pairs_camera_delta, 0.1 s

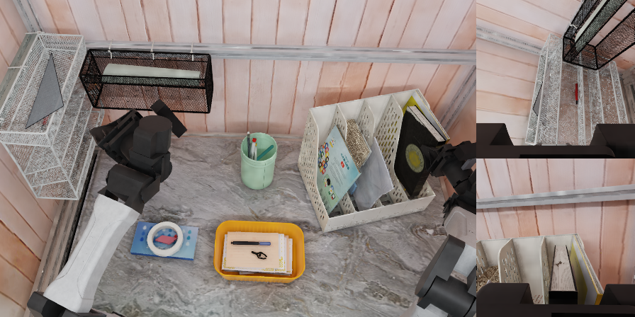R 501 -25 1108, -23 -78 58, 97 -15 19, 21. L -294 -46 888, -61 -53 59, 36 48 80, 29. Camera 1134, 0 -57 -82

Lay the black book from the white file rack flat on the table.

R: position x=-6 y=-29 z=-54 rotation rx=+4.2 ry=+1.3 rz=-1.5 grip=-21 | L: rotation rx=-0.1 ry=+0.0 rz=+0.0 grip=+1
